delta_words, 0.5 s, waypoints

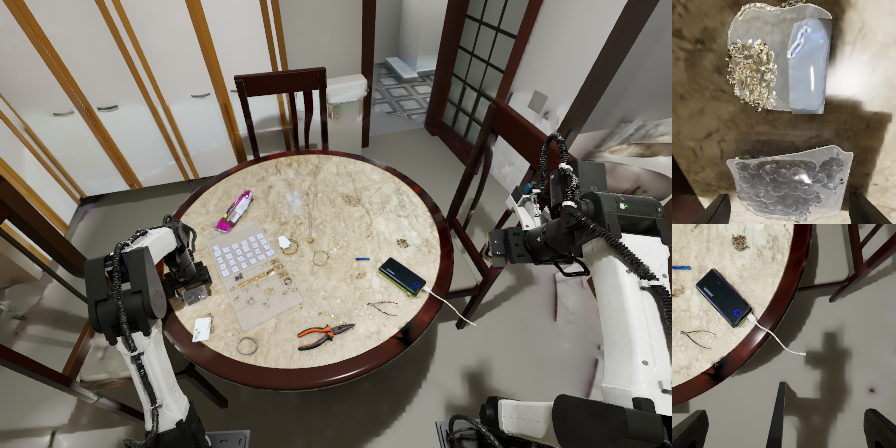R 344 490 377, -4 89 46, 100 2 4, 94. L -436 780 466, -7 100 -6, 86 9 51, 70. Camera 799, -1 72 69, 100 2 0

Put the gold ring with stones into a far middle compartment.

R right 0 L right 64 up 54 away 9 tipaway 3 cw 22 tipright 2 close 4
